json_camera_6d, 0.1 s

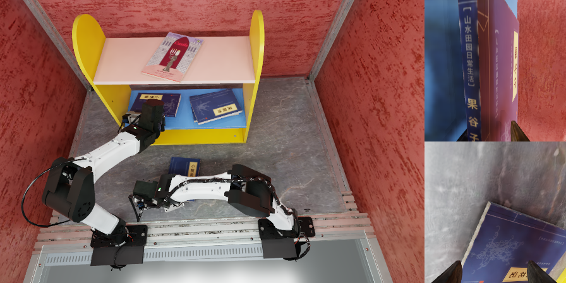R -151 200 882, -8 19 98, -33 -93 15, 60. L -220 -123 920, -11 -49 86, 1 -87 -49, 31. Camera 919, -2 -49 -87
{"right": {"position": [-0.151, 0.200, 0.882], "rotation": [-0.940, 0.312, -0.137, -0.331, -0.932, 0.150], "gripper": 0.060}, "left": {"position": [-0.220, -0.123, 0.920], "rotation": [-0.994, 0.043, -0.103, 0.013, -0.870, -0.492], "gripper": 0.031}}

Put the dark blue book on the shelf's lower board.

{"right": {"position": [-0.151, 0.200, 0.882], "rotation": [-0.940, 0.312, -0.137, -0.331, -0.932, 0.150], "gripper": 0.061}, "left": {"position": [-0.229, -0.113, 0.926], "rotation": [-0.985, 0.096, -0.140, -0.013, -0.866, -0.500], "gripper": 0.032}}
